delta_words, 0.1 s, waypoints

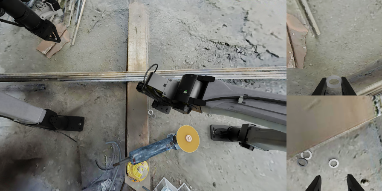R 58 500 66, -17 98 7, 40 0 92, 40. L -395 439 329, 3 100 5, 87 0 -49, 24. Camera 564, -2 99 17, 100 3 0

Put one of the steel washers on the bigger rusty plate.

R right 1 down 19 tipnear 1 tipright 1 close 1 L left 30 down 3 away 35 tipaway 1 cw 1 close 10
